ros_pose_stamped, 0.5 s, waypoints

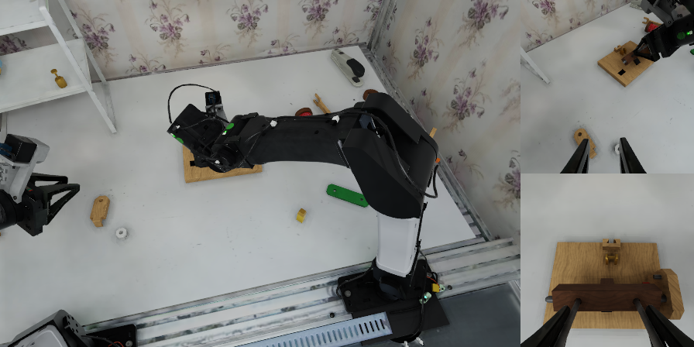R 360 -18 104, 70 -2 -71, -3 -100 -1, 72. L 246 260 207, 60 -60 -53, -70 -71 0, 28. Camera -115 -8 712, 52 -12 -84, -21 -98 0
right_pose: {position: {x: 0.3600, y: -0.0185, z: 0.1042}, orientation: {x: 0.926, y: -0.016, z: 0.377, w: 0.003}}
right_gripper: {position: 0.0719}
left_pose: {position: {x: 0.2459, y: 0.2605, z: 0.2070}, orientation: {x: 0.809, y: -0.334, z: 0.447, w: 0.183}}
left_gripper: {position: 0.0284}

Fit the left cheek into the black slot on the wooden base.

right_pose: {position: {x: 0.3606, y: -0.0233, z: 0.1028}, orientation: {x: 0.926, y: -0.019, z: 0.377, w: 0.010}}
right_gripper: {position: 0.0305}
left_pose: {position: {x: 0.2457, y: 0.2602, z: 0.2071}, orientation: {x: 0.809, y: -0.334, z: 0.447, w: 0.184}}
left_gripper: {position: 0.0276}
